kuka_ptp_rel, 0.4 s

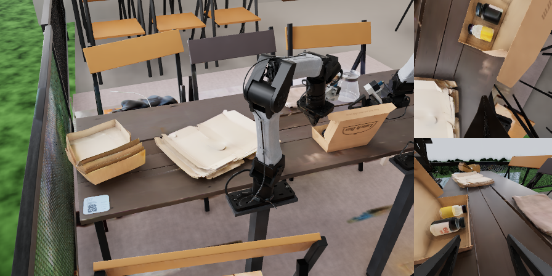R joints -16 109 43 -32 -75 -98, 281 -221 70, 24 94 -25, 97 -25 -1, 79. L joints -61 77 64 -60 -1 8, 141 64 160, 15 -24 -96, -93 -37 -5, 0. Camera -747 732 831, 78 -25 -57, -31 -95 0

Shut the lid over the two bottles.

R: PTP_REL {A1 -0.31, A2 2.67, A3 -0.05, A4 0.94, A5 -0.08, A6 -1.44}
R: GRIP(80.2)
L: PTP_REL {A1 -24.75, A2 -6.16, A3 -11.38, A4 17.86, A5 -18.80, A6 5.73}
